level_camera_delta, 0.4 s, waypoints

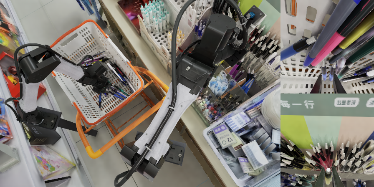R 225 525 321, 75 40 52, 57 1 -82, 10. L -332 1058 361, 32 94 -9, 51 -9 86, 17. Camera 907, -13 95 30, 99 14 0

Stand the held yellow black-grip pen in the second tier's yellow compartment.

R494547494499500501490 L502502492498500501499
